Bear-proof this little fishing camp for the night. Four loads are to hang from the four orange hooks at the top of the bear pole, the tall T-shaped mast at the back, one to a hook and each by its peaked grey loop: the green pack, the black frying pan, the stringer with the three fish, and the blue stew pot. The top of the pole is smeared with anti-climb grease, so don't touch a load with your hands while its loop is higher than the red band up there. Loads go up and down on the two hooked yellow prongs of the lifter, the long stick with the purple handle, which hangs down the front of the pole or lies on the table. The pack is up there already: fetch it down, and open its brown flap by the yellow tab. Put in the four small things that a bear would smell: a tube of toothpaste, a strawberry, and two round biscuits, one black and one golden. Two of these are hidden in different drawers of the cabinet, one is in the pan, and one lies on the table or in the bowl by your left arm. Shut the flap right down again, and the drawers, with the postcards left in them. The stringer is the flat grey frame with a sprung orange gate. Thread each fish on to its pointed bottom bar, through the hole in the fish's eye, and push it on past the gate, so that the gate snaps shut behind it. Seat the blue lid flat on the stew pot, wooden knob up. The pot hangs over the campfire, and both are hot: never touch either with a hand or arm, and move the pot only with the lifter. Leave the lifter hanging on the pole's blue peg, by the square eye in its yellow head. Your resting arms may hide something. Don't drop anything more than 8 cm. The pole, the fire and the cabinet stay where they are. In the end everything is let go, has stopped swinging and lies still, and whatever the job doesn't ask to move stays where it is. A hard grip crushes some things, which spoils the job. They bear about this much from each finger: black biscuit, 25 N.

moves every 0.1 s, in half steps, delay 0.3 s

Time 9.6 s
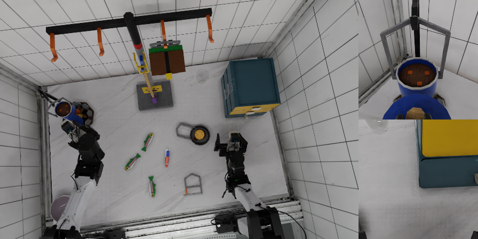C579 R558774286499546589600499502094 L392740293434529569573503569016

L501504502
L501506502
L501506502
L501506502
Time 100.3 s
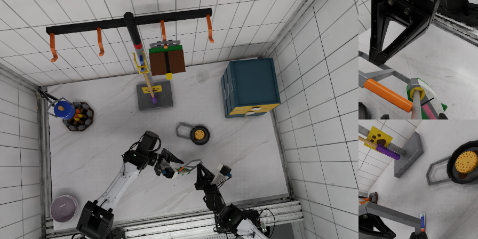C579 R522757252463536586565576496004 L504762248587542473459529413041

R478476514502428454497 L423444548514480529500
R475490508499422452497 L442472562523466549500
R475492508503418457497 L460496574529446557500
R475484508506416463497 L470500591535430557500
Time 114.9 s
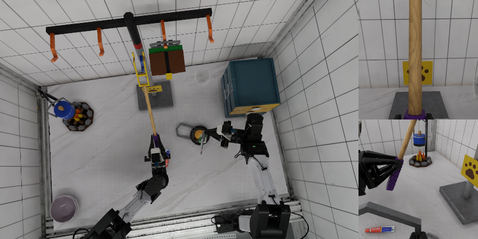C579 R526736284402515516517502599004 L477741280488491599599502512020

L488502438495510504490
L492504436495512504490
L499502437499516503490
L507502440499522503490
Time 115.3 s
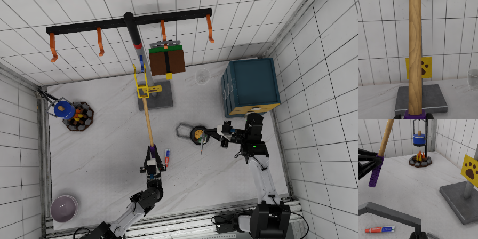C579 R526736284402515516517502599004 L474739269494492600600504506020

L518502445503528501490
L524498449504532500490
L529494451506536499490
L533494449506540498490
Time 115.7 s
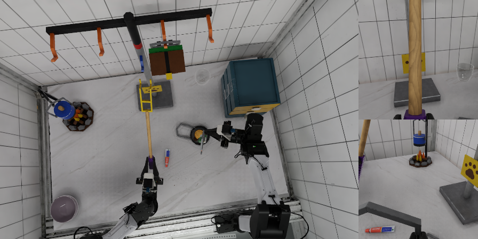C579 R526736284402515516517502599004 L474738258504493600600505497020

L529494446504544498490
L528494444504546498490
L521500443499550498490
L518510445496552500490
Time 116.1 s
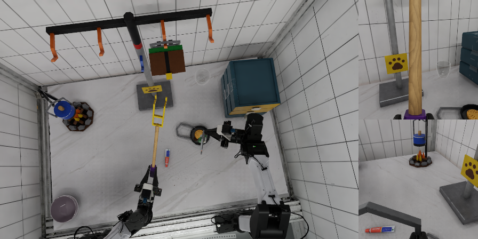C579 R526736284402515516517502599004 L477737249522491597598506479020

L505524450489554505490
L495534459486554508490
L485546470480550515490
L482556473477550518490
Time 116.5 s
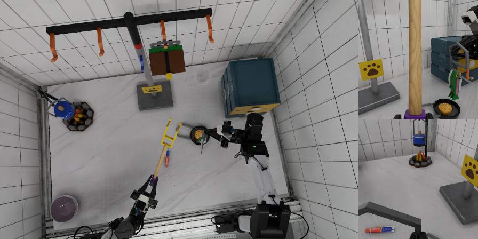C579 R526736284402515516517502599004 L478735239544488589590504456020

L474568481473548523490
L470576485469548524490
L466582491465546526490
L462582492465544526490
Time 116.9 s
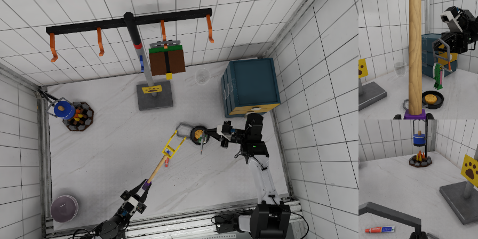C579 R526736284402515516517502599004 L472735236561491578579504439020

L460574498467542525490
L458558503473542523490
L457548512476540521490
L455550513478538520490
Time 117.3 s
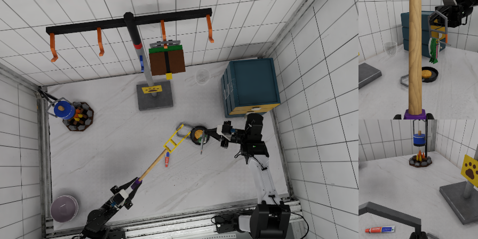C579 R526736284402515516517502599004 L462744237572508569569503427020

L455552513480534519490
L455550511480532519490
L455550511482530519490
L455550513481528517490
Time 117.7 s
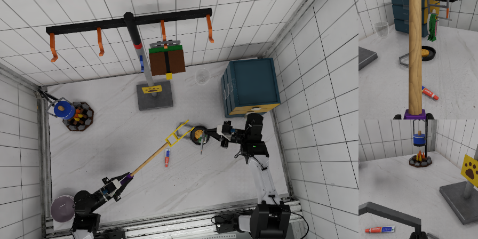C579 R526736284402515516517502599004 L452750242579522557558502419020

L453552512480528515490
L453554512478526516490
L450552515478528516490
L449552518478530516490
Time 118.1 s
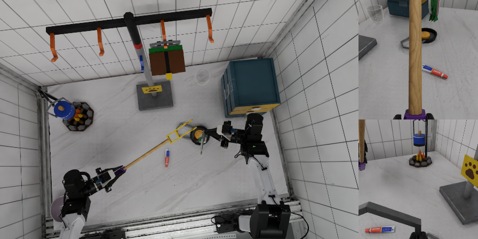C579 R526736284402515516517502599004 L444755248581534547549504413020

L451552517478532514490
L456550510478528514490
L467544499478526509490
L478534485478520505490
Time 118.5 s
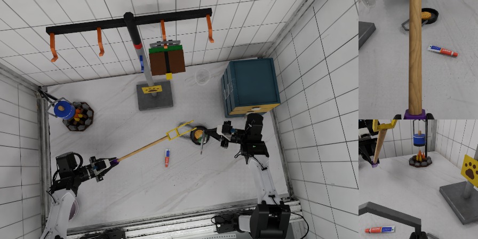C579 R526736284402515516517502599004 L435760257582545536538506408020

L483530486477516503490
L486530487477514501490
L485528491478512501490
L487526490478510499490
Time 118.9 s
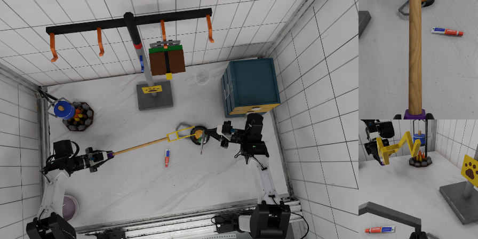C579 R526736284402515516517502599004 L429765262581552526526508404020

L488526488477508497490
L488522488477508497490
L488524488477508497490
L488524488475508498490
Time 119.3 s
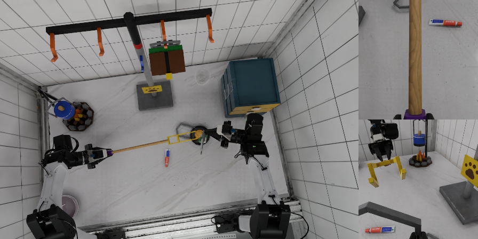C579 R526736284402515516517502599004 L427766265581555521519509402020

L492522482476504495490
L494520476476502495490
L499516472475500493490
L498516475477498492490
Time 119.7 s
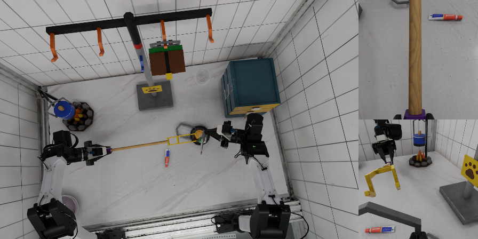C579 R526736284402515516517502599004 L425767267580557517514509402020

L499516477477498492490
L497516477477498492490
L498514479480498493490
L501506482484498494490
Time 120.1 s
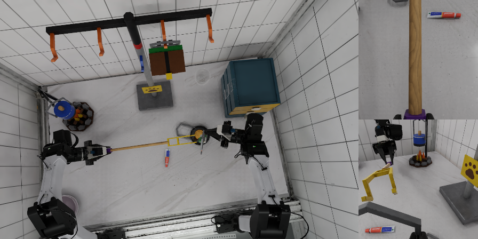C579 R526736284402515516517502599004 L425768267580558516513508401020

L503500486489500496490
L505496491495500498490
L503498497
hold
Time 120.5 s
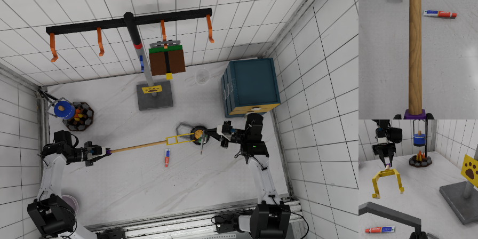C579 R526736284402515516517502599004 L425770265581557512515501401020

hold
hold
R491486510
R483472520498502501497
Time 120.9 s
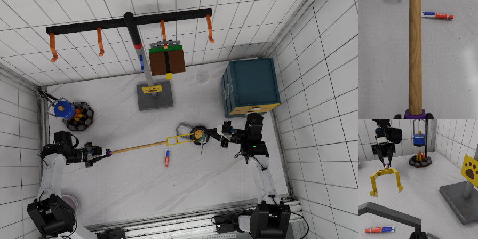C579 R526736284402515516517502599004 L425770264582557511514499401020

R469472520
R455484513
R449496502
R454502498494502501497
R463508496494504501497
R475506498496504500497
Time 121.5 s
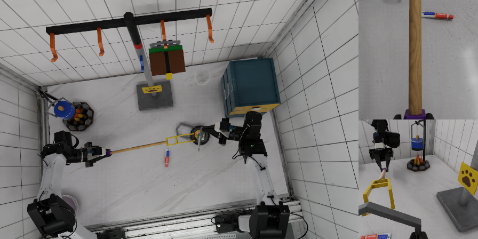C579 R522732286402514516517501599004 L425770264582557511514499401020

R486504497
R492502497
R492510497
R491518495
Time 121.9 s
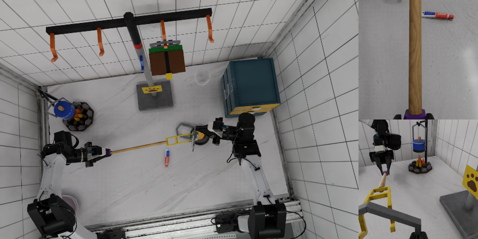C579 R517732286402514516517502599004 L425770264582557511514499401020

R491522493
R488528492
R489528494
R487530495
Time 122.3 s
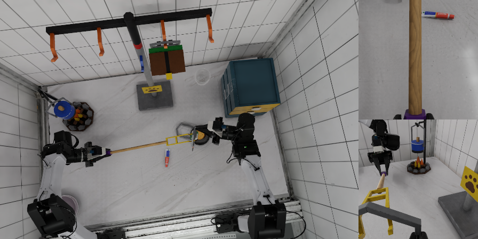C579 R517732286402514517517501598004 L425770264582557512514500401020

R490526498
R490524498493502499497
R492522497493502499497
R492524497493502499497
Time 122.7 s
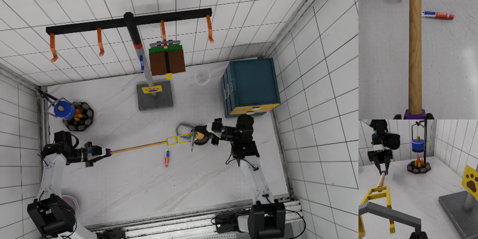C579 R516733286402514517517500599004 L425770264582557511514499401020

R492524497493500499497
R492524497493500499497
R495520498493500499497
R497518499493502499497
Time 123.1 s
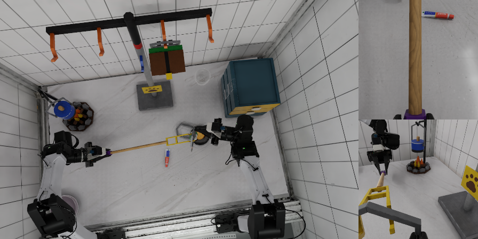C579 R516733286402514517517500598004 L425770264582557511514499401020

R498514501
R499508503
hold
hold
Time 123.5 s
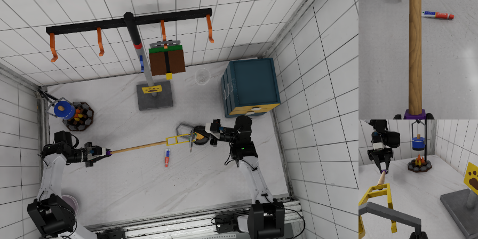C579 R515735285403514517518503598004 L425770264582557511514499401020

hold
R500496500
hold
hold
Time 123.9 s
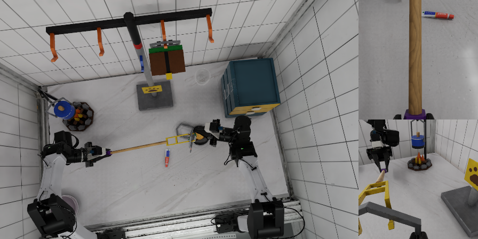C579 R515736285403515517518504598004 L425770264582557511514499401020

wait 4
R499504498500498500497
R498512496497498499497
R498512496
R498512496
R498512496496498500514
R498512496496498500514
R498510496497498499511
R500508496
R500504496
hold
R522498495498506501500
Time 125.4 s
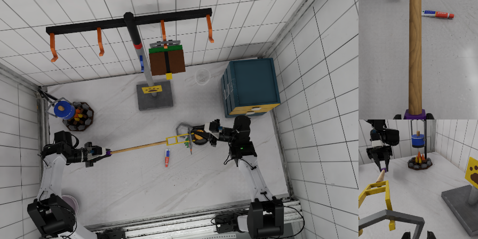C579 R515737285403515517518505598016 L425770264581557511515499401020

R543492493501512502500
R579474486505522502500
R609442479514532503500
R622412465521538504500
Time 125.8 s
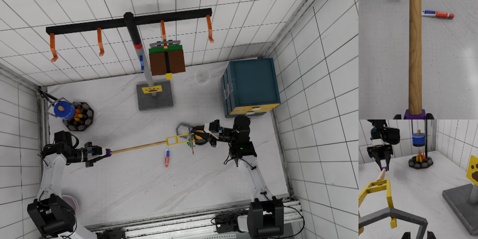C579 R516739285403516517518506598016 L425770264581557511515499401020

R618404451521538504500
R609416436517538504500
R606428426511540504500
R599444412507546501500
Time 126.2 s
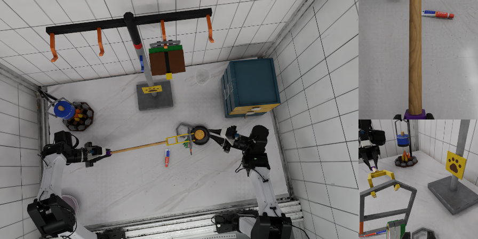C579 R532733281407515534535502594016 L425770264581557511515499401020

R593452403504552498500
R582470412506562484500
R578486427505570472500
R576520465493570457500
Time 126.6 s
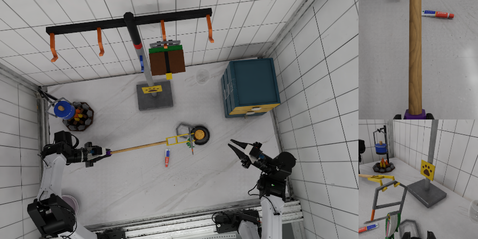C579 R550721270418510557556493582016 L425770264581557511515499401020

R582550493476572449500
R582580513450564454500
R579598516433560461500
R560602507429548476500
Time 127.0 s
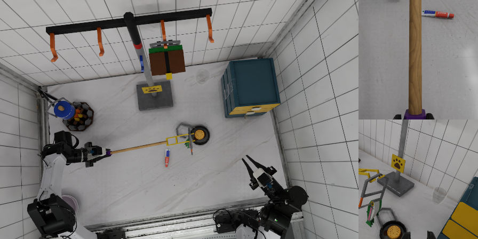C579 R560715258442515580576476560016 L425770264581557511515499401020

R549600498432542488500
R539586490439538496500
R531570487445536500500
R524558485450536504500
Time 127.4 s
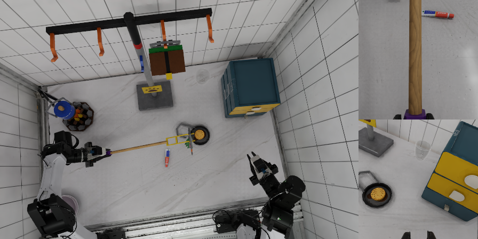C579 R568729261465548580585481549016 L425770264581557511515499401020

R522556486450538506500
R519534488467530503500
R518512492483522501500
R516490497497516497500
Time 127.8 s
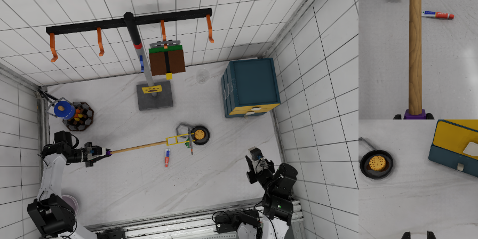C579 R570743260473571565591496541016 L425770264581557511515499401020

R514484503501512497500
R512482503504510498500
R511480504506508498500
R509484505506506498500
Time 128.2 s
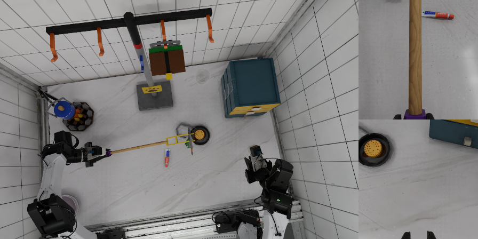C579 R571748258476578557594503534016 L425770264582557511515499401020

R508486503506504498500
R505490502
R503494501
hold
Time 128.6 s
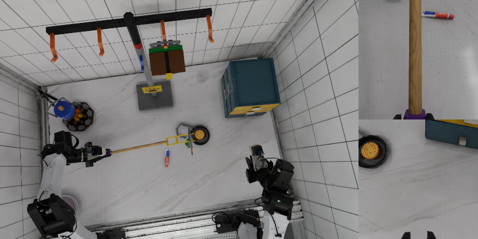C579 R572746258478578558595502532016 L425770264582557511515499401020

hold
hold
hold
L501492493500496500490
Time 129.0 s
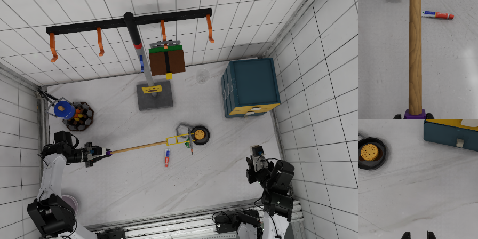C579 R572745258479578560595501531016 L425770264582557511515499401020

L503486486500492500490
L506476473500484500490
L505468472501478502490
L507462465502468504490
L505458461502460504490
L503464457502454504490
